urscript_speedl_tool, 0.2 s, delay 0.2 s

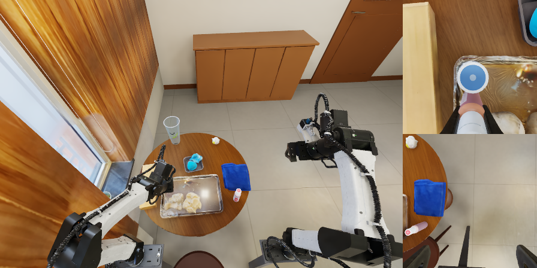R 365 560 384, -4 89 46, 100 1 6, 94. L -197 786 369, -3 88 47, 100 -1 8, 23. Camera 871, -2 75 66, 100 3 0

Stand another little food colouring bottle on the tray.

speedl(in_tool([0.000, 0.000, 0.000, 0.00, 0.00, 0.00]), a=5) # right
rq_move(0) # right
speedl(in_tool([-0.004, 0.003, 0.019, -0.01, 0.01, 0.00]), a=5) # left
rq_move(208) # left
